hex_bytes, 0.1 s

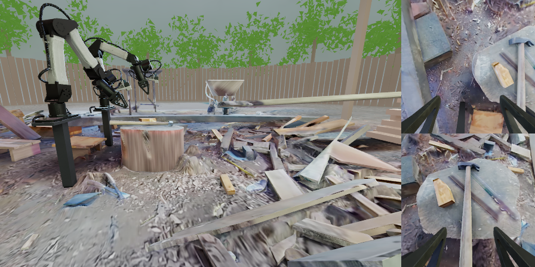R -443 81 1108, 68 71 19, 28 -1 -96, 74. L -386 8 1388, 34 94 3, 22 -4 -97, 93. Camera 404, 0 22 98, 100 0 0

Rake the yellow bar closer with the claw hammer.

7D57FD82980080080037580080080080080080000B
